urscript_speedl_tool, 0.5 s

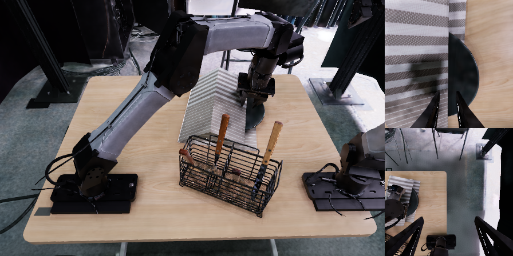R 428 252 565, 0 89 45, 100 -1 2, 95. L 174 495 544, -6 99 12, 98 8 -17, 31. Camera 552, 0 75 67, 100 -1 0

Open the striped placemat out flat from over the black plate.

speedl(in_tool([0.000, 0.000, 0.000, 0.00, 0.00, 0.00]), a=5) # right
rq_move(0) # right
speedl(in_tool([0.000, 0.000, -0.001, 0.00, 0.00, 0.00]), a=5) # left
rq_move(175) # left
